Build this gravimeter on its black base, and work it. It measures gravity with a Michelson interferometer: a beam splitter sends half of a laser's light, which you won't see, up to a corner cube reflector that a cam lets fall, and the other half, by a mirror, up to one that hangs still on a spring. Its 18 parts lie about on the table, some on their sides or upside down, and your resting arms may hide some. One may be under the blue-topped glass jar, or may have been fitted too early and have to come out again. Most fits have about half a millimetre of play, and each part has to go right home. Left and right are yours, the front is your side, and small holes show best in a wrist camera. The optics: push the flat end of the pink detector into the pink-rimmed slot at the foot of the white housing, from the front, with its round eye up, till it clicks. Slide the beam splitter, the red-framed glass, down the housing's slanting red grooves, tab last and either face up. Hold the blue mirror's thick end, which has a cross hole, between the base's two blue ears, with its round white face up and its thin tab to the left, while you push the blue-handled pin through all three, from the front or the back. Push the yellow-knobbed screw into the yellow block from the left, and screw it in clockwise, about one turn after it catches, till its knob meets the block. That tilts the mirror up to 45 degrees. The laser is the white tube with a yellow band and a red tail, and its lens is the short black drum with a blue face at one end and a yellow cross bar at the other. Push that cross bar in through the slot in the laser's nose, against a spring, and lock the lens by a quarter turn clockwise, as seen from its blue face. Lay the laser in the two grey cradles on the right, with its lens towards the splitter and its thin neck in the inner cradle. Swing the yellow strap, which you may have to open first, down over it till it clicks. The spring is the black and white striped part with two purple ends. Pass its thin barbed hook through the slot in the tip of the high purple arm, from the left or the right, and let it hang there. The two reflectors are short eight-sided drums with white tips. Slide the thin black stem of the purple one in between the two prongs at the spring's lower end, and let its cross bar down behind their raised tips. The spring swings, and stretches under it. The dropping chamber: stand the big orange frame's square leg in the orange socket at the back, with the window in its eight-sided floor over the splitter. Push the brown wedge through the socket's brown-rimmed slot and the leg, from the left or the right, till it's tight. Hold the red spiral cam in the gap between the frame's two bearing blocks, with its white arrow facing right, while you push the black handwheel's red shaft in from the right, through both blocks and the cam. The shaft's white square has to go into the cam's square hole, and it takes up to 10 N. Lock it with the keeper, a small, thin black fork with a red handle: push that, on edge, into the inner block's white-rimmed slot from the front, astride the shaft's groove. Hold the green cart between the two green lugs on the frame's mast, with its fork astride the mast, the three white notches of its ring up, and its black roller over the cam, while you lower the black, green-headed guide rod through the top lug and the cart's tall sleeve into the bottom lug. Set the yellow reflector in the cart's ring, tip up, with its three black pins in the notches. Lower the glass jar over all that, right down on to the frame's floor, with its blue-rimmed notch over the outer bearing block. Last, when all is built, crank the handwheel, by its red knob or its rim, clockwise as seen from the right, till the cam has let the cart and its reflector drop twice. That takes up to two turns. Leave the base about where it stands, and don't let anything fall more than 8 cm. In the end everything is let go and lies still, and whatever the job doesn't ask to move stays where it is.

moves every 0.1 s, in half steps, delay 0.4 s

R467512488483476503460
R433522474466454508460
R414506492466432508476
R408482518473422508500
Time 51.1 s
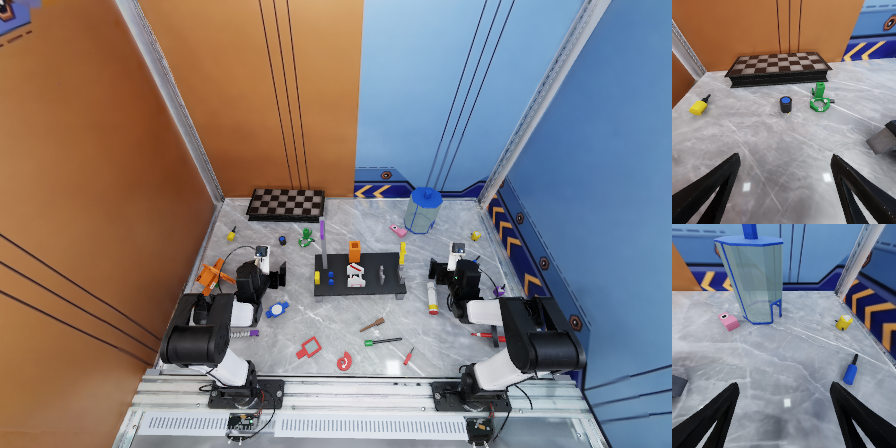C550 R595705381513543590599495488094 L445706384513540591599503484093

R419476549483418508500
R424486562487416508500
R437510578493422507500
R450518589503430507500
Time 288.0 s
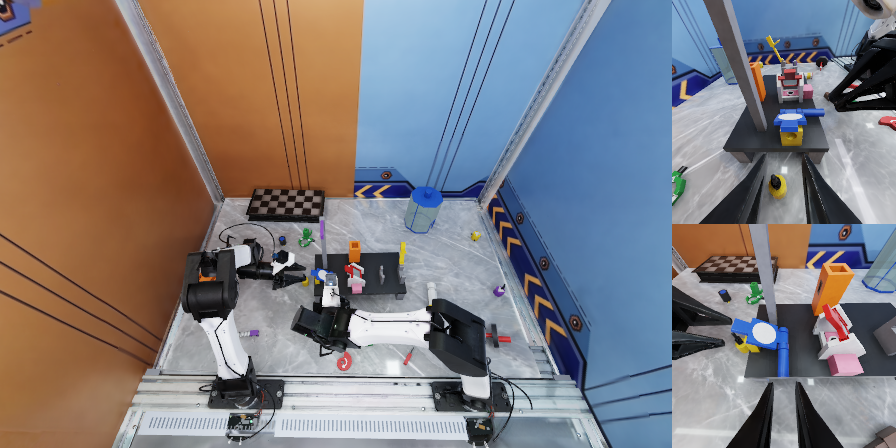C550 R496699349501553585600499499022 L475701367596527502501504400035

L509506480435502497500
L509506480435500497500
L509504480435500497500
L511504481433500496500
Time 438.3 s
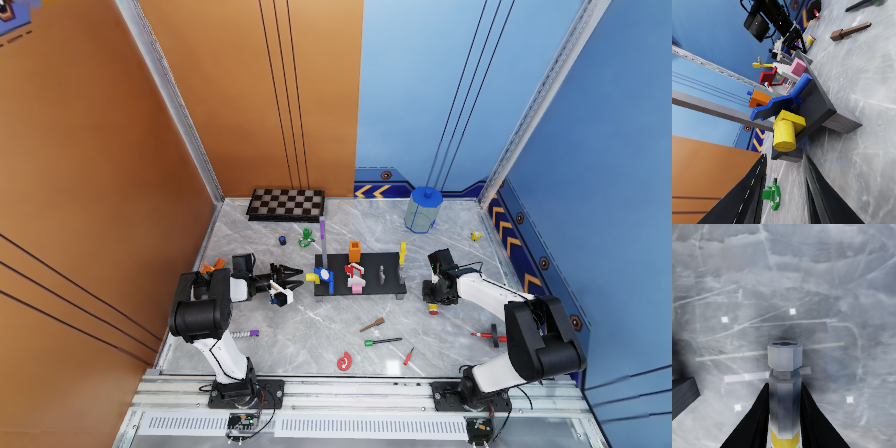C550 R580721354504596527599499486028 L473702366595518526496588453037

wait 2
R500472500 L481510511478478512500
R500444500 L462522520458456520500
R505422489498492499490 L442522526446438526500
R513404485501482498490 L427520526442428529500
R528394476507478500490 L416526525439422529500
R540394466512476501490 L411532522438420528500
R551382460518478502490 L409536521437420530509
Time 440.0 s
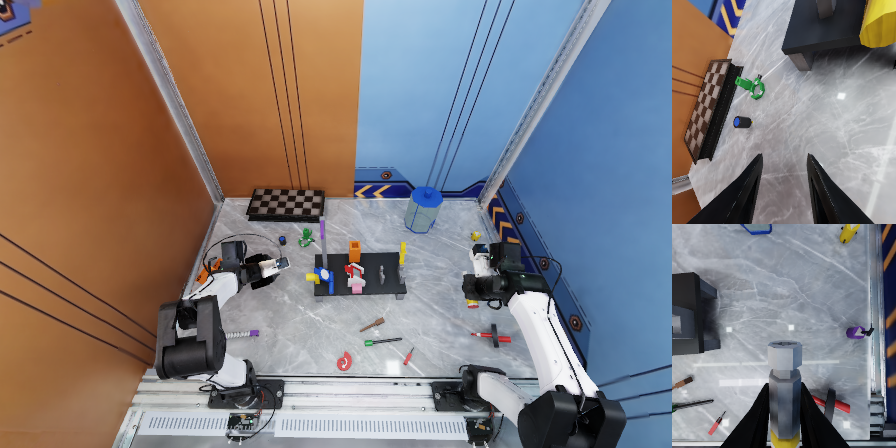C550 R598686345502589545600501494028 L448706379541572556529548417046

R489474502507492500490 L488508547448410499500
R491472506510494499490 L504512548455408491500
R493472507510496499490 L512514549460408488500
R496474507510498499490 L520518545470414484500
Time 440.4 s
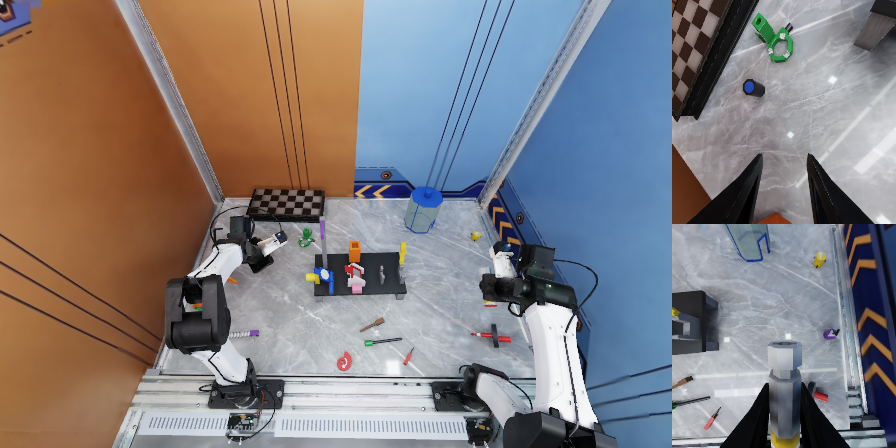C550 R604678342505585552600499492028 L441705389518588543557527422046

R495480504508498498490 L524518543475420483500
R496490502 L523514537483436486500
R497496501 L522512539490452491500
L513510521493468496500
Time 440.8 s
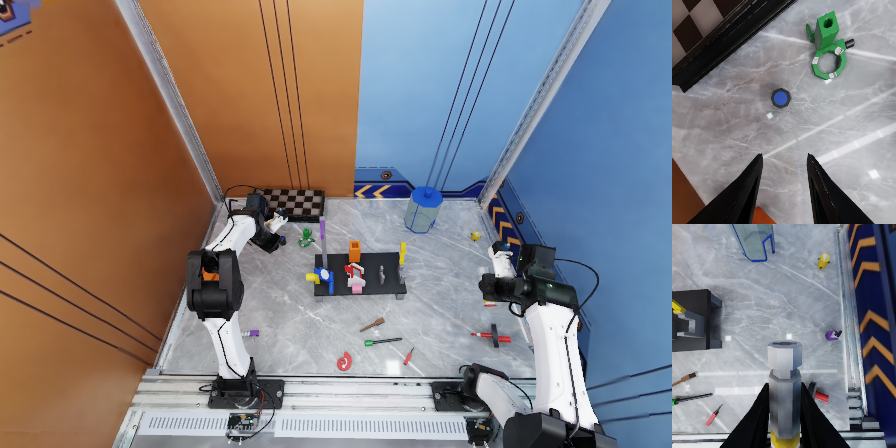C550 R603676342503585553600500494028 L443705401507595531584510447046

L503510507496480499500
L498508496494488501500
L495508497496494502500
L496506499
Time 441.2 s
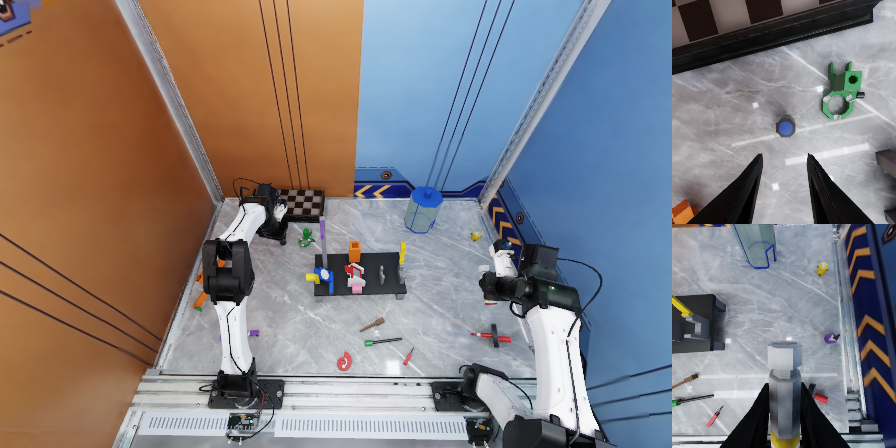C550 R603674342503583555600499495028 L448706410507596527596500473046

L494508501
L496508502
L496506502
hold
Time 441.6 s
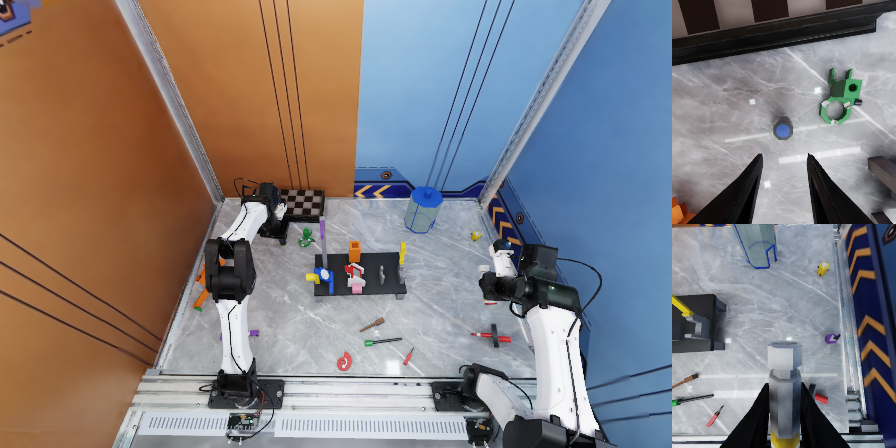C550 R602674342503583555600499495028 L449706410507596525598498479046

hold
hold
hold
hold
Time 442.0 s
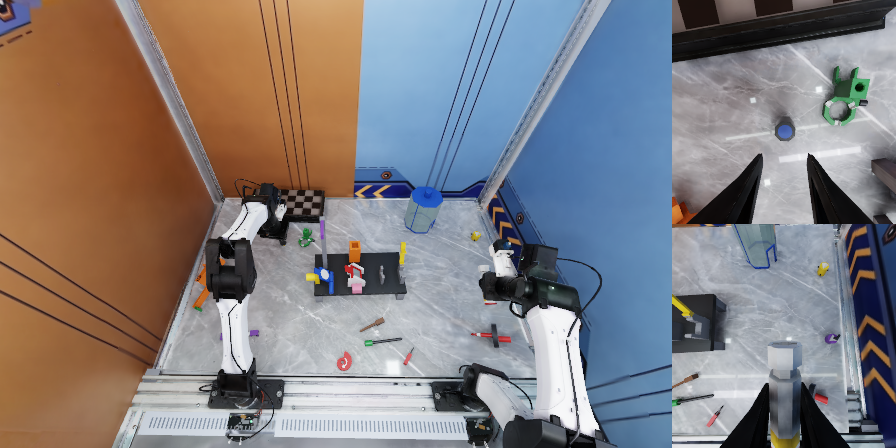C550 R602674342503583555600499495028 L448707410506597524598499480046

hold
L503516509502502501508
L504530519504502501508
L504536522504502501505
L505538521
L504536515
L505532511
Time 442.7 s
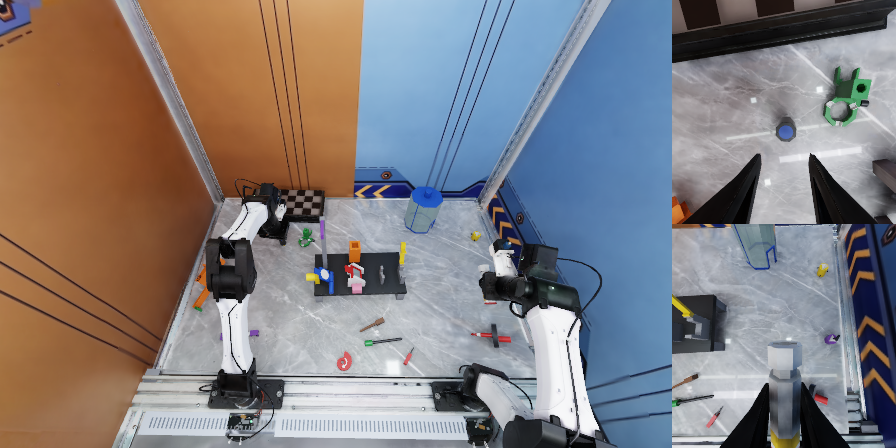C550 R603674343503583556600499495028 L448708410505597525598500480051

L504528505
L503530499499504502500
L503530499
L502534497
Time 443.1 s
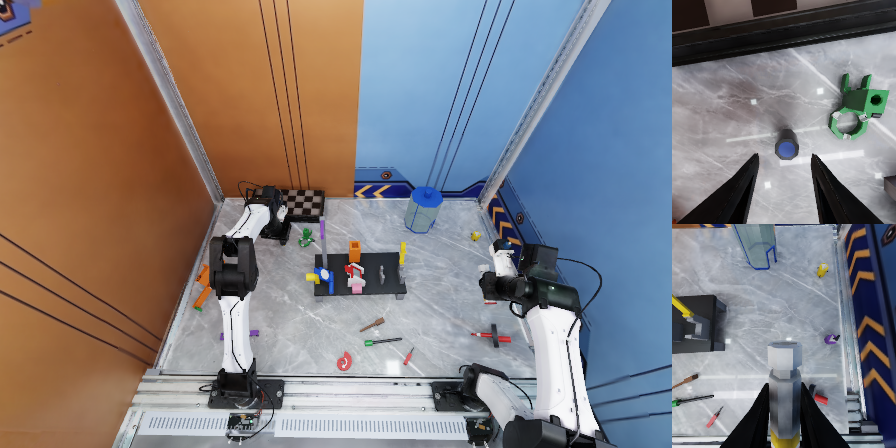C550 R603674343503583556600499495028 L449712413505596526598500480054

L503536495494504501500
L502530494
L502522497
L504512498
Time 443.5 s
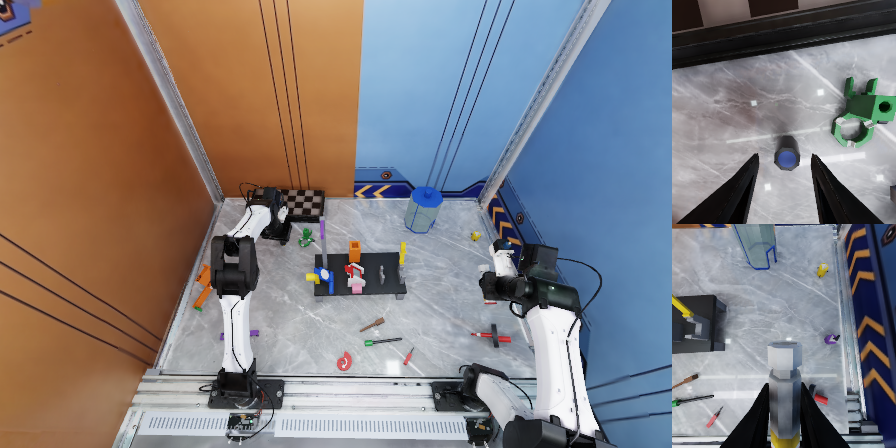C550 R603674343503583556600499495028 L449715414505596527598500480054

L503506499
L503506499
L503506499
L503504499
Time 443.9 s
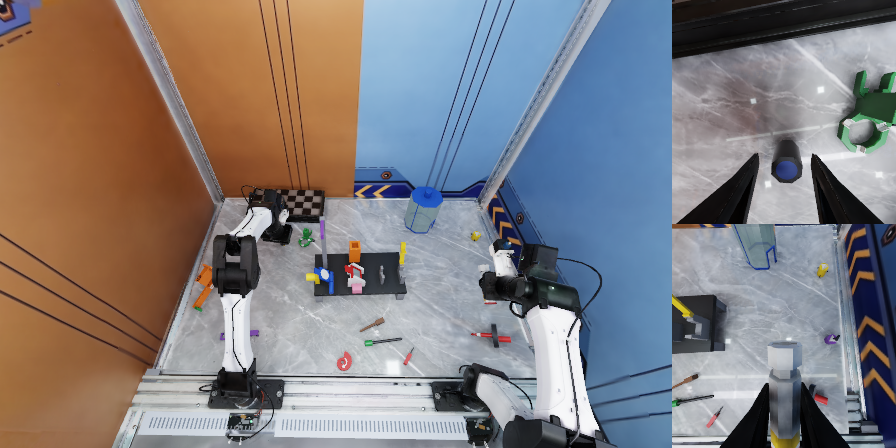C550 R603674343503583556600499495028 L449718414505597524598500479054

L503504499
L501504498
L501506498
L499506497
L501506496
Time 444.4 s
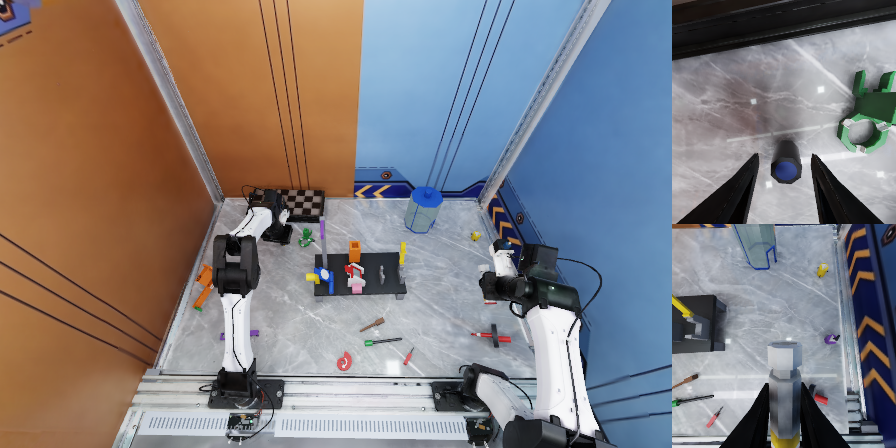C550 R603674343503583556600499495028 L449718414505597525598500478054

L499506494
L499504497
hold
hold
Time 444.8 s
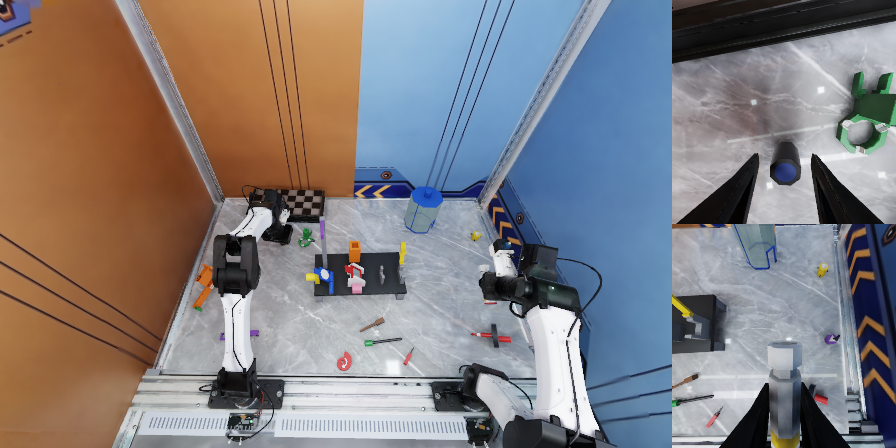C550 R603674343503583556600499495028 L449718414505597525598501478054

hold
L500498500500498500460
L500498500500498500460
L500498500500500500465
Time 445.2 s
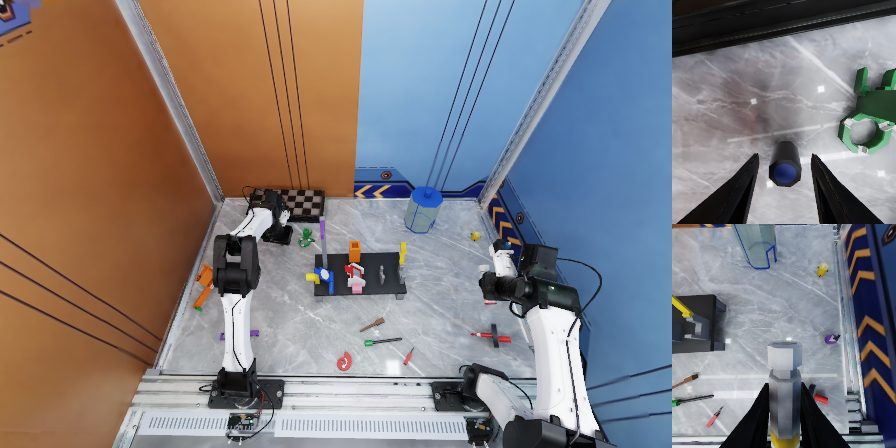C550 R603674343503583556600499495028 L449719414505597524598500478054

L500498500500500500476
L500498500500500500476
L500498500500500500476
hold
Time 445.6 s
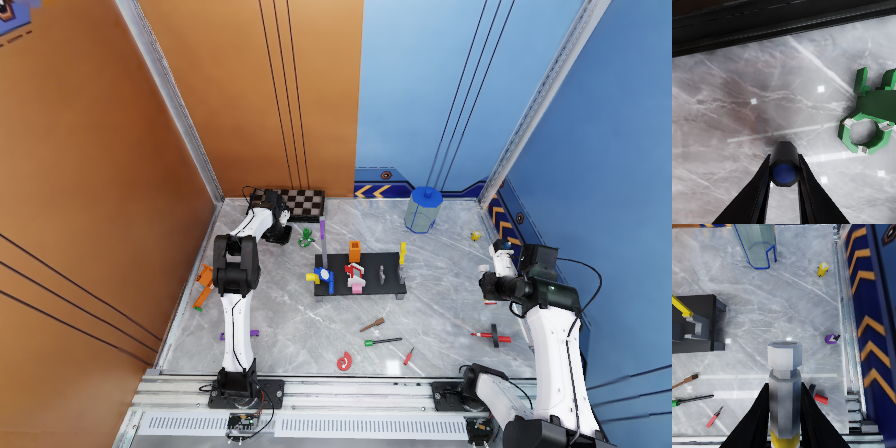C550 R603674343503583556600499495028 L449719414505597524598500478025

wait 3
R483498508503478492490 L500472500
R464496517507454483490 L500444500
R446496524510434478490 L506426487500504493490
R434496526514422476490 L511420473499506487490
R422496527516416477490 L520422439495512479490
R414498527517414478490 L527406417497516472490
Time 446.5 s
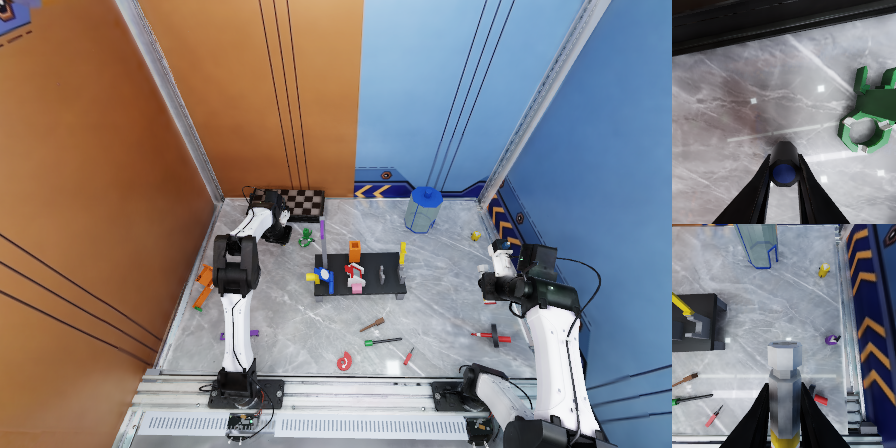C550 R601674343502583556600497500028 L449718413505597523598500478025

R408496525516412480490 L537392395500518464490
R407498524518412481490 L543388387504518459490
R406500521517412482490 L549396381507516457490
R403500519517414482490 L556408378507516457490
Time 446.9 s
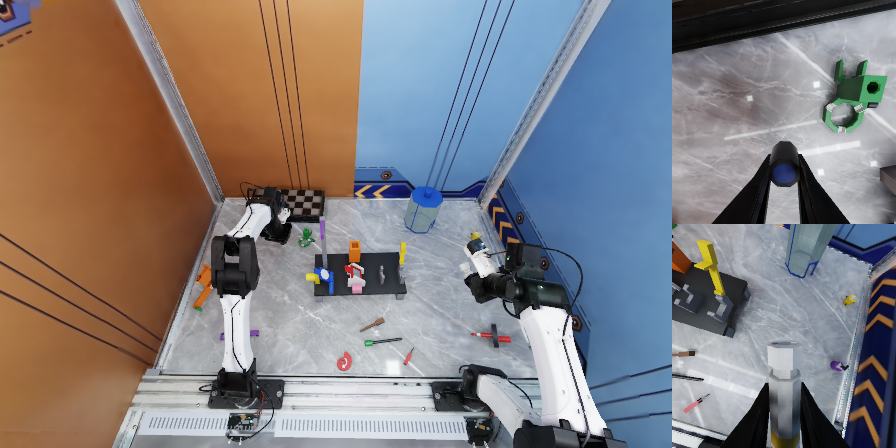C550 R592675346491581558592485535028 L451713409510598519597495475025

R402502513517414485490 L562418380511516455490
R400500512517412485490 L567422386516516455490
R402496509521414487490 L575428389521518454490
R401492508522412486490 L582430396525518452490
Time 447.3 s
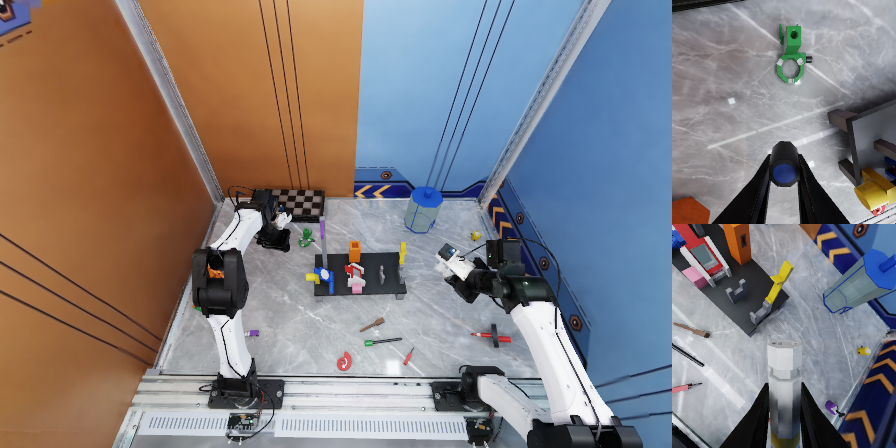C550 R578675349474579556567472569028 L457700390528595516592479468025

R405484506524418490490 L592436403532520449490
R409482506523422491490 L595442412536520450490
R423484506518436495490 L601446426544522450490
R433488506512448496490 L606444439551524450490
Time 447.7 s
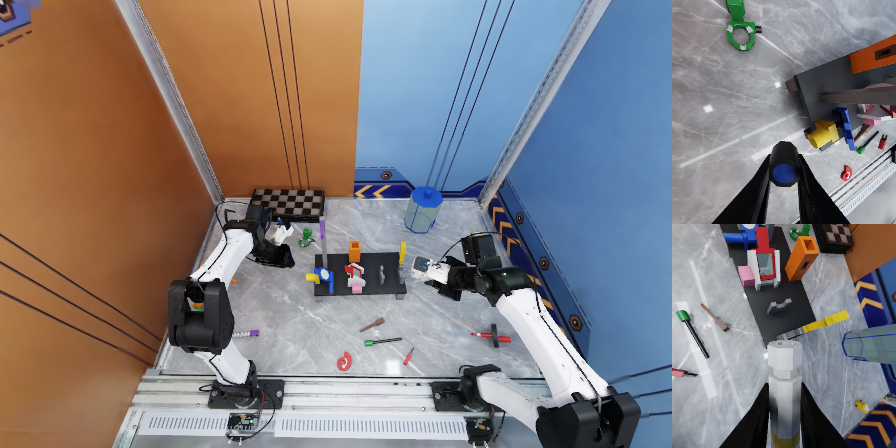C550 R564679349459579545529464589028 L465692370545588516585463462025

R455486506507466500490 L613438458558526450490
R473486504505480503490 L618430471564526449490
R486484503501490506490 L623416489565524450490
R487484501501492506490 L623404501568520449490
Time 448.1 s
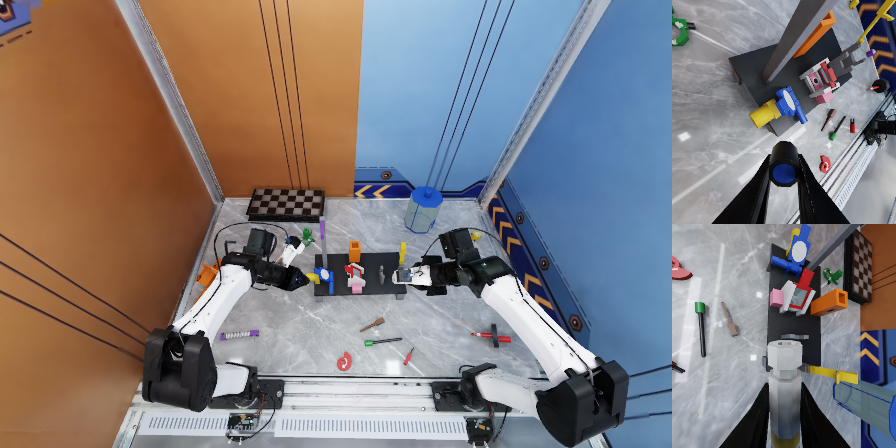C550 R551679350450579535494456590028 L478688352563574521571454447025

R488486499500494507490 L620392511565514450490
R488486499498494506490 L615390515564508452490
R490488501498496506490 L604398517555504455490
R496494499 L592410514545502458490
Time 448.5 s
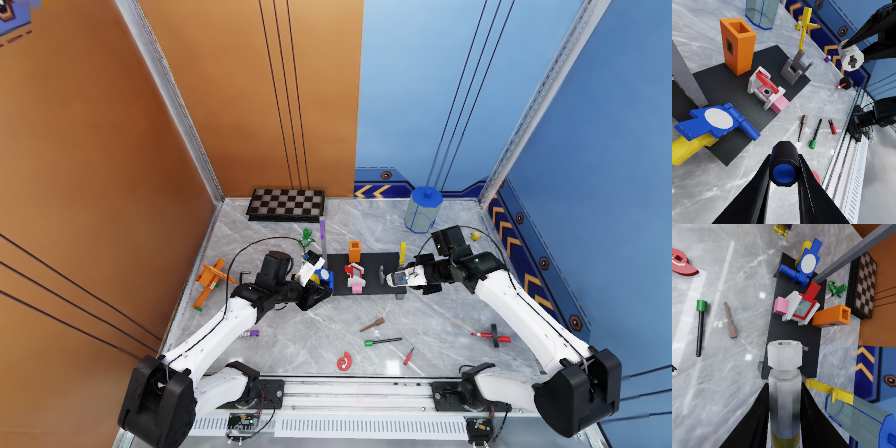C550 R548679351448579533485454587028 L496686343580555524553456427025

R498502496 L574434509531500468490
R501504496 L563452504523502477490
R502504497 L551460510517500482490
R504504498 L547460520516498484490
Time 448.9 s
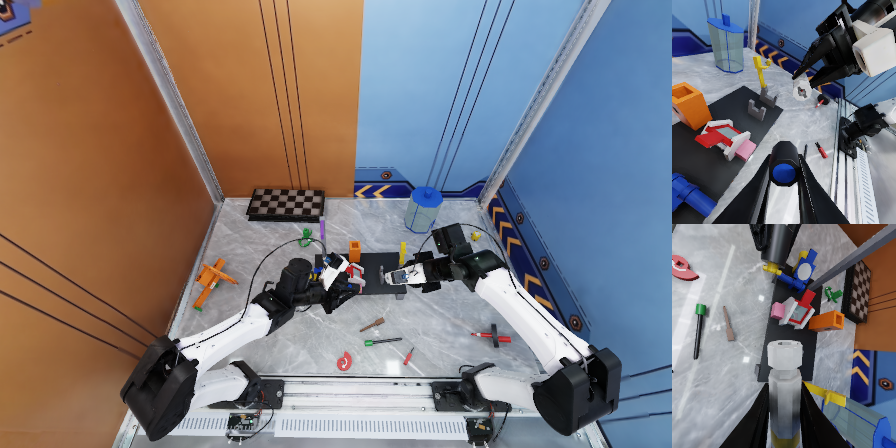C550 R547677351446577532484452586028 L515678342590535526538467413025

R504504498 L533448522514496483490
L519442518515496481490
L508442513514496483490
L506446509513498485490
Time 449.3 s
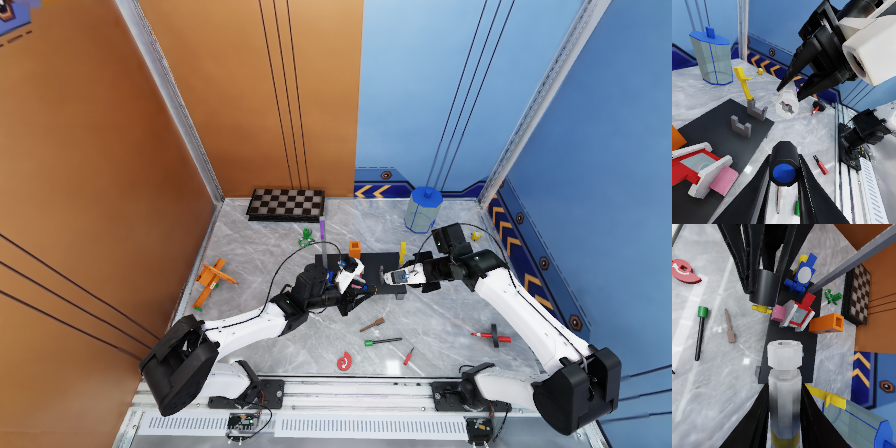C550 R546677351445577531484453587028 L525679341592530525534470411025

L507450507513498485490
L506450506513500485490
L506454506512500486490
L502464504508500491490
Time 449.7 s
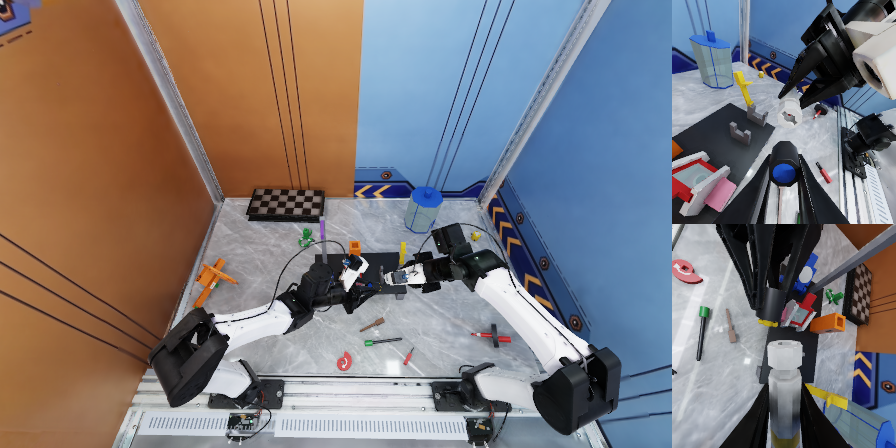C550 R546677351445577531483453587028 L527679343592529526535471411025

L501476503506500494490
L498486499
L498494499
hold
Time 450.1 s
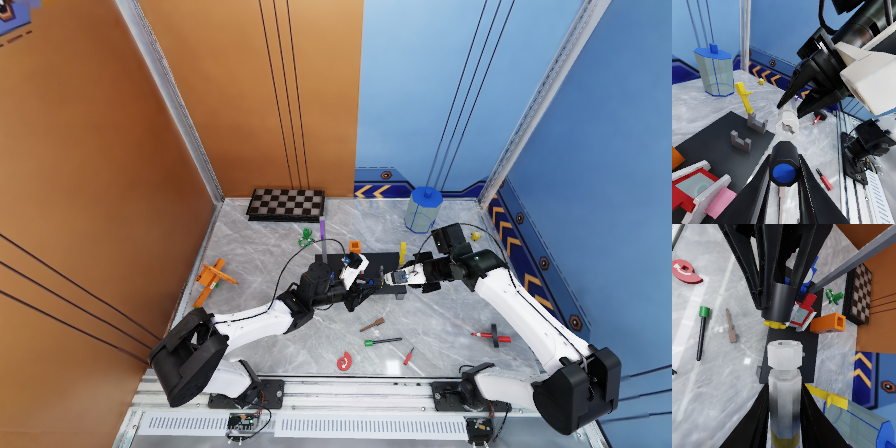C550 R546677351445577531483453587028 L528675344593523528534472410025

hold
L498504499
L498504499
hold
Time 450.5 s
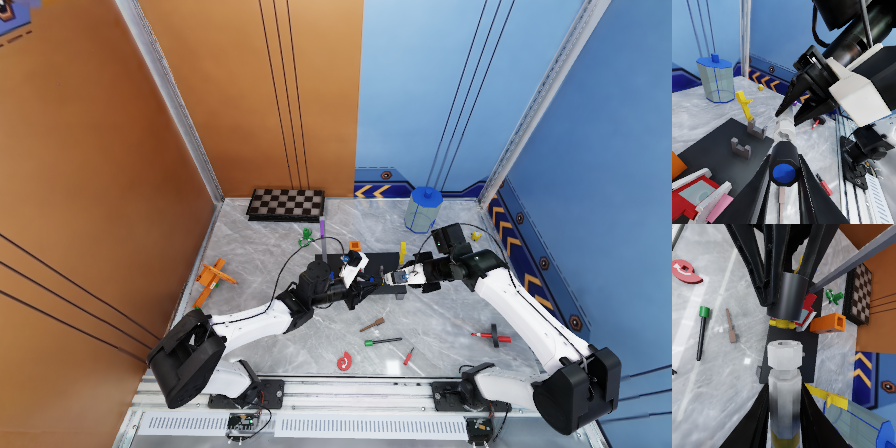C550 R546677351445577531483453587028 L528672344594521528533474409025

L498504499
L498506499
L498506499
L498506499
L498506499
L498506499
L498504499
L498506499
L500506500
L503506502
L509508504497500501490
L513510506
L517512507
L517510507
L516502506
L512494508
L512492508
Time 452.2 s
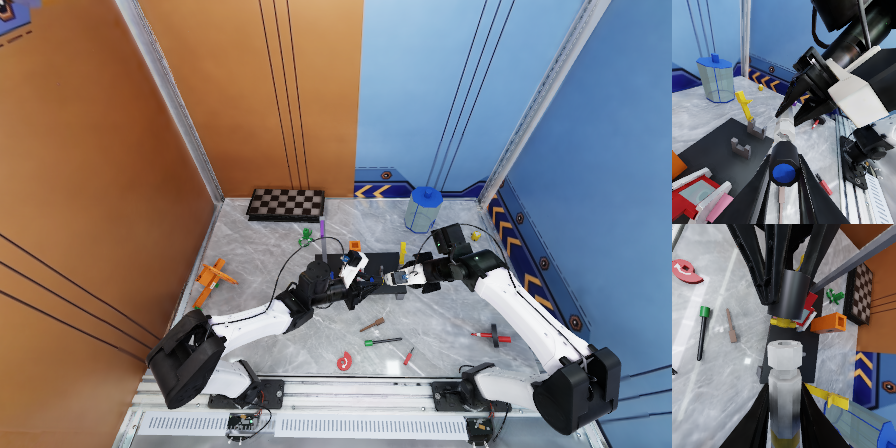C550 R546677350445578531483454587028 L529673344594521528533473409025

L512492508
L509494504
L506496502
hold
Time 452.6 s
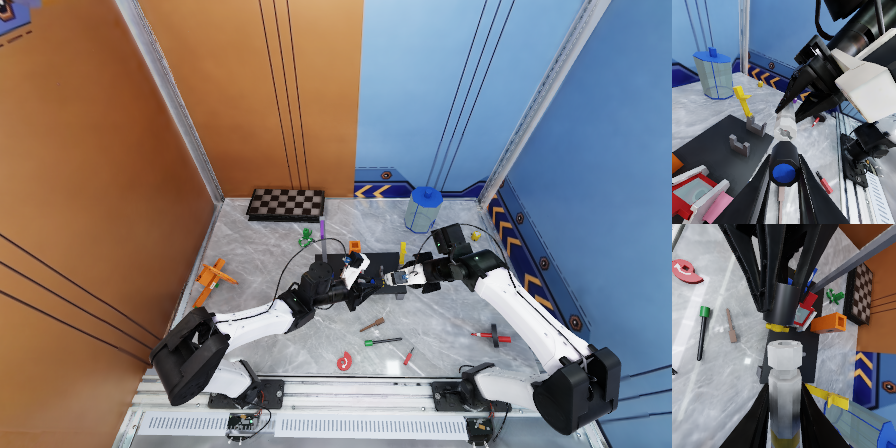C550 R546677350445578531483454587028 L529674344593522528533473410025

hold
hold
hold
hold
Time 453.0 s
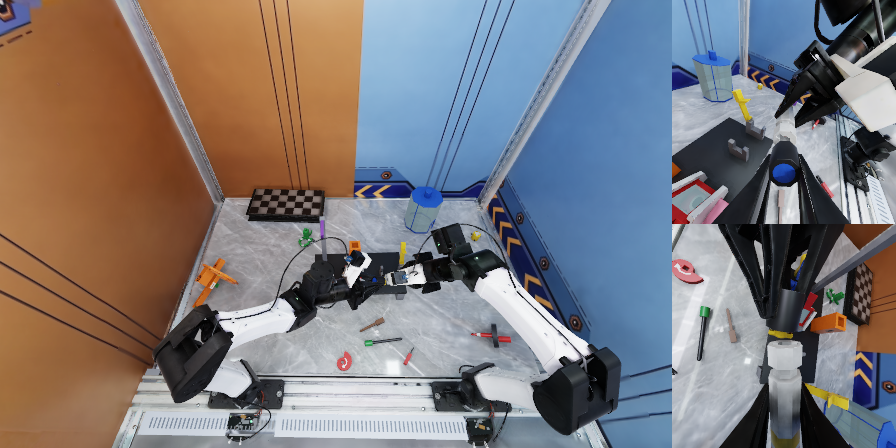C550 R546677350445578531483454587028 L530674344594521528533473410025

L498500503498500503490
L496498507
L494500506
L493506503
L493510500497500505490
L494508498
L494508498
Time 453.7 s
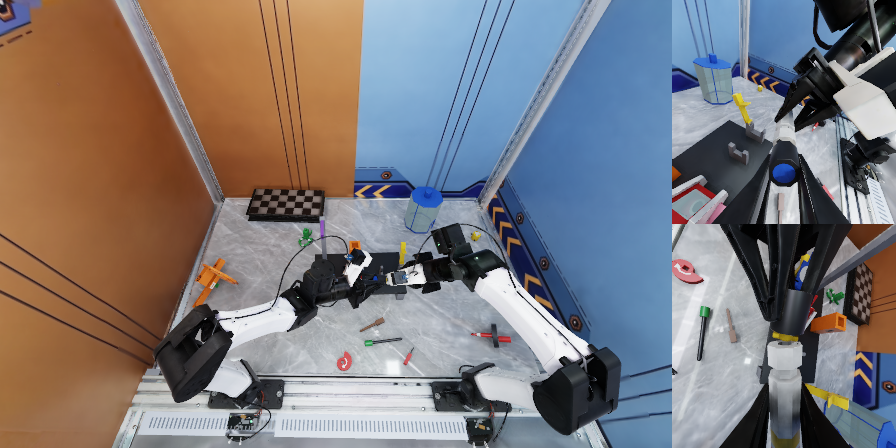C550 R546677350445578531483454587028 L531672345594520528533473409025

L493506500
L494504501
L496500499
L497498501
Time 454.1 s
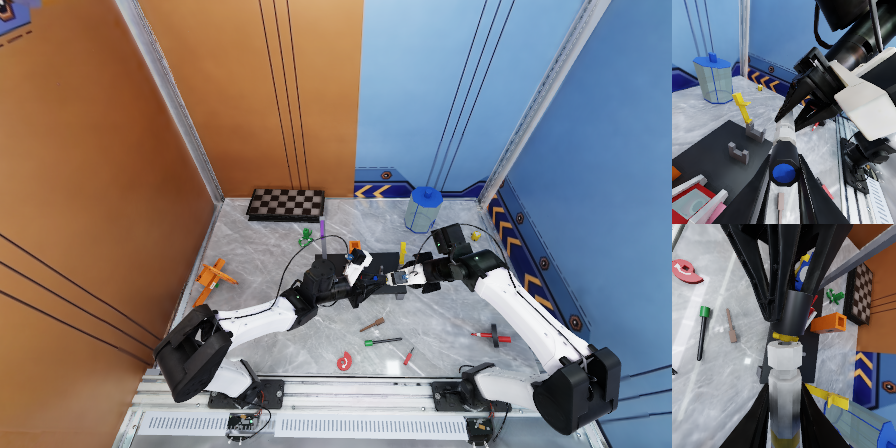C550 R546677350445578531483454587028 L531673345594521528533473410025

L497496501
L497494501
L498494499
L498494499
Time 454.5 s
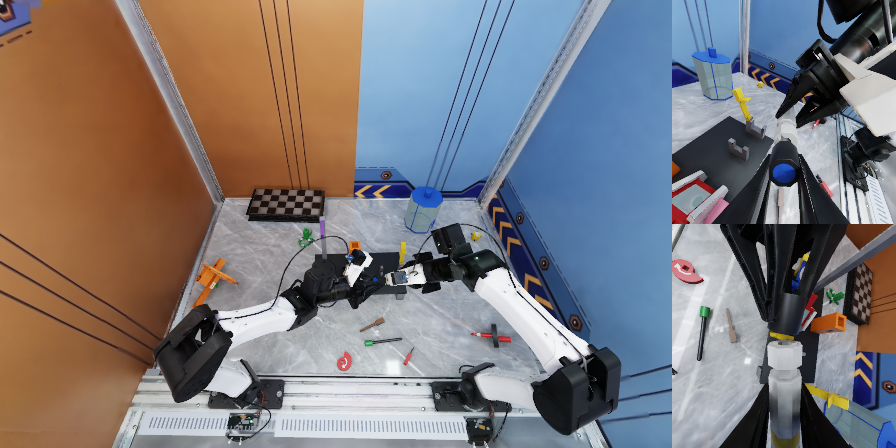C550 R546677350445578531483454587028 L531674345593523528534472410025

L499496497
hold
hold
hold
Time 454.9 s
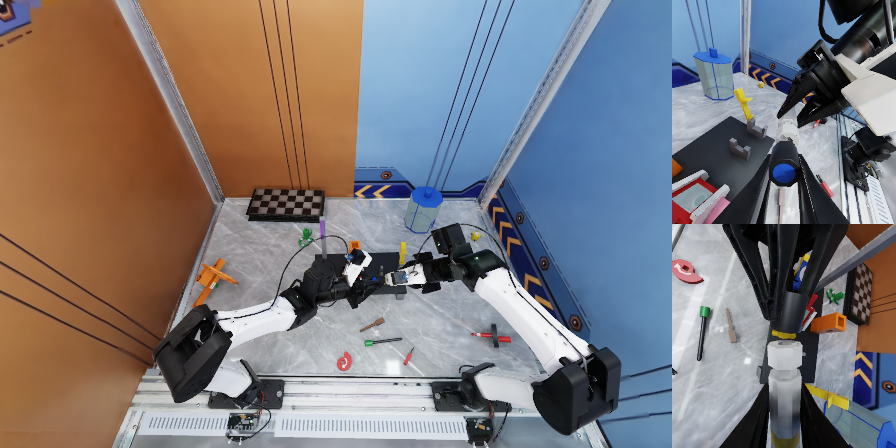C550 R546677350445578531483454587028 L530674345593523528534472410025

hold
L500500500
L501498498
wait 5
L507502497500502500490
L514502497
L516502498
L515502503
L516502501
L516504501
L516502501
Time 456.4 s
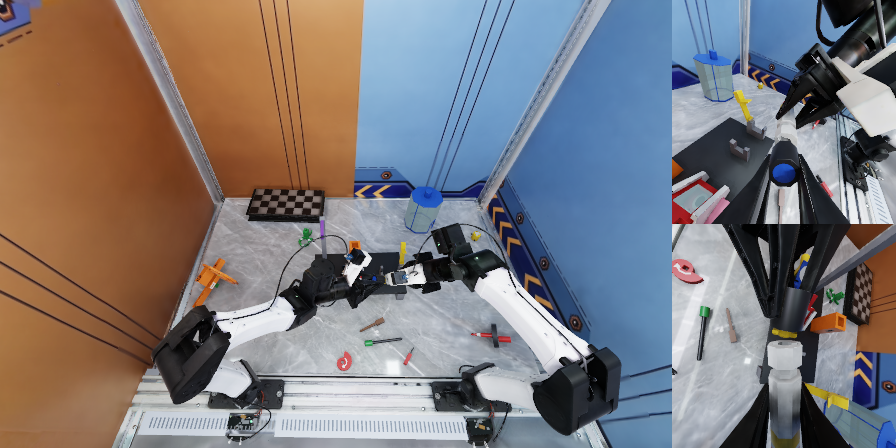C550 R546677350445578531483454587028 L530673345593522528533473410025

L515504503
L512506508
L509508516495498504490
L508512517496498499490
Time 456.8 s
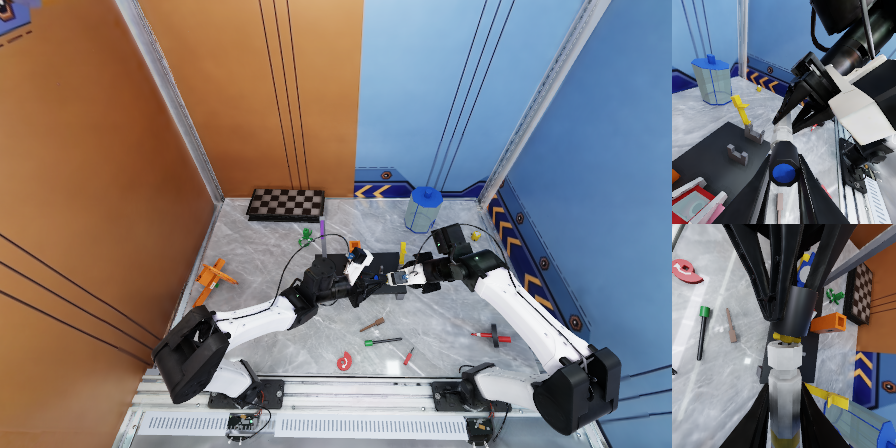C550 R546677350445578531483454587028 L532671344594521527532473409025

L505516518496498495490
L507520512497498491490
L507518507498496484490
L505524503500496483490
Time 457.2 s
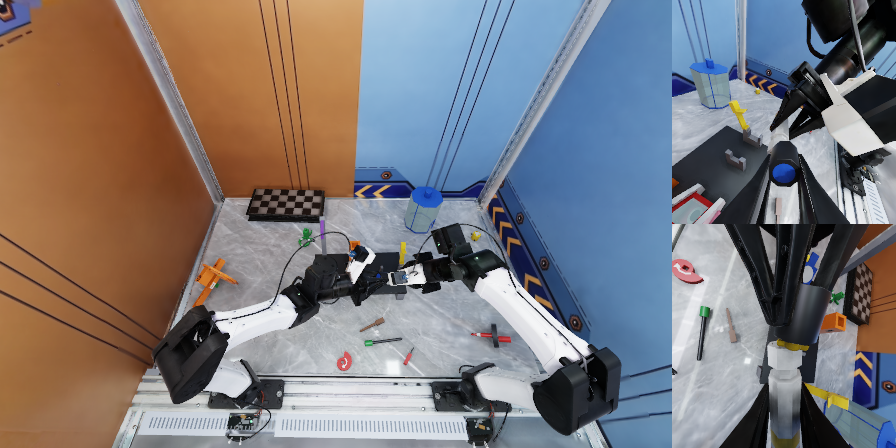C550 R546677350445578531483454587028 L533668345594520527531474409025

L503524502501496481490
R497496501 L503524507501494481490
R497498501 L503526507501492481490
R497498501 L501526506500490483490
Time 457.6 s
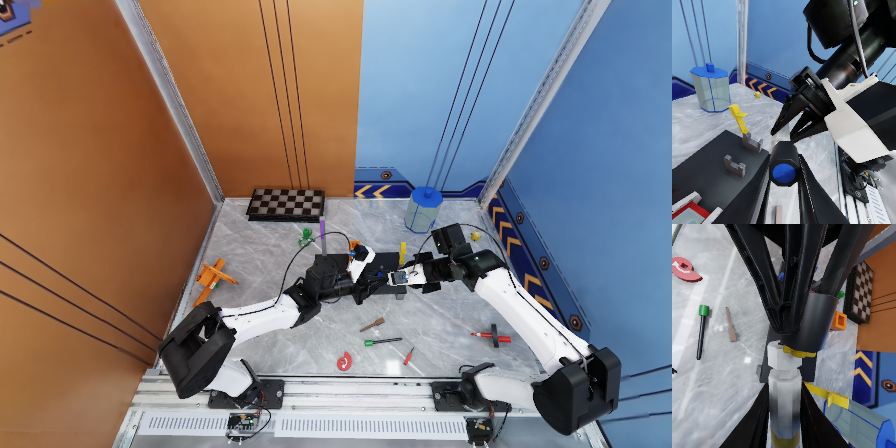C550 R547678351446578531483454587028 L534668346595515527530473409025

R497496501 L501526503500490486490
R497498501 L503528502498490492490
R497498501 L504530501496490495490
R497498501 L506534499494492498490
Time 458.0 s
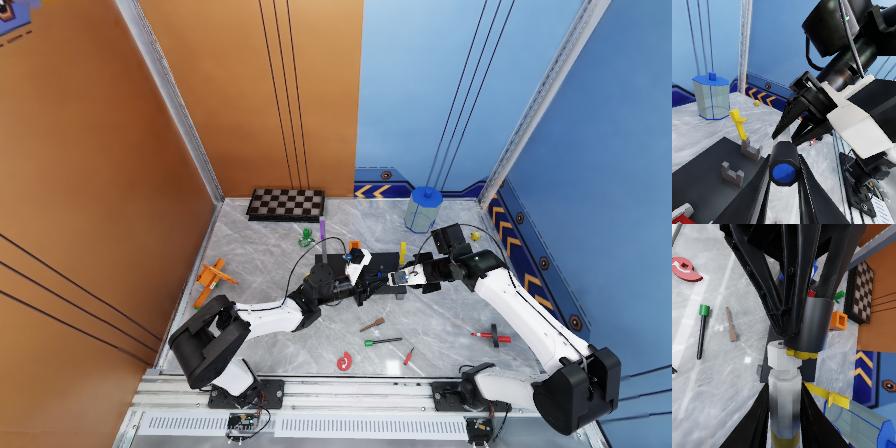C550 R547678350446578531483454587028 L534669346596504529529473408025

L507536497494494501490
L507536497493496503490
L505536496493496503490
L503536495492498504490
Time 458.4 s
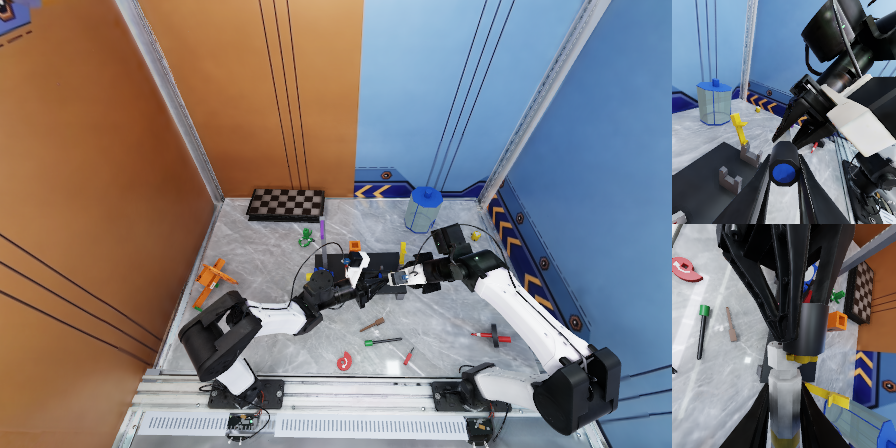C550 R547678350446578531483454587028 L535670347595498532530473409025

L503536495492498504490
L503536495492500504490
L503536495492500504490
L502534497491500506490
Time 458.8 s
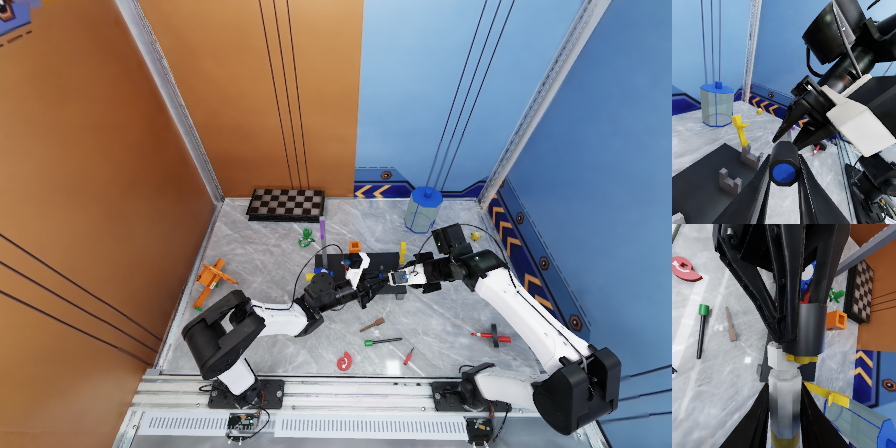C550 R547678351446578531484454587028 L535670347594496534532473409025

R497496501 L502534497493500507490
R496496502 L501532498492500509490
R496496502 L501532498492500509490
R495494504 L500530500493500510490
